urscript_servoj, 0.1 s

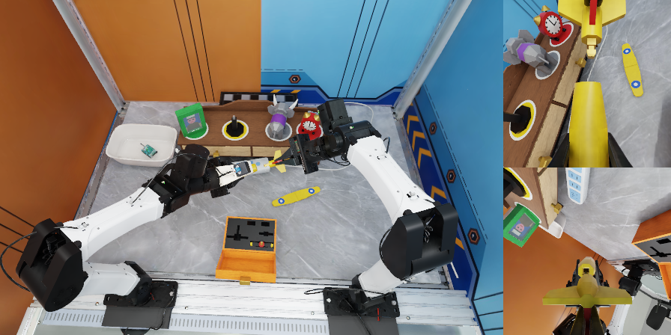R joints 17 92 83 -54 -47 88, 310 -73 243, 7 80 -60, -83 -29 -48, 5. L joints -36 75 47 -4 12 42, 303 42 188, 55 -65 -53, -82 -30 -48, 31. Camera -134 -26 905, 54 4 -84, 4 -100 -2
servoj([0.3042, 1.5994, 1.4423, -0.9363, -0.8279, 1.5386]) # right
rq_move(242) # right
servoj([-0.6361, 1.3108, 0.8287, -0.0756, 0.2051, 0.7351]) # left
rq_move(171) # left

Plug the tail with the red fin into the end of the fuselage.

servoj([0.3157, 1.6183, 1.4558, -0.9357, -0.8299, 1.5436]) # right
rq_move(255) # right
servoj([-0.6315, 1.3122, 0.8276, -0.0693, 0.2109, 0.7371]) # left
rq_move(255) # left
